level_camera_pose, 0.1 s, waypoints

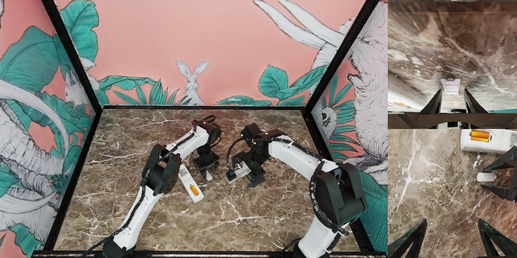R 193 788 397, -26 96 -5, -51 -9 85, 90. L 68 867 446, 17 93 -31, 86 2 52, 41. Camera 881, 0 78 63, 100 0 0
R548697349474596495449491585090 L517717361517593469586502552041

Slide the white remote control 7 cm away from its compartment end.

R548697349474596495449491586091 L517716361517593468586503551042
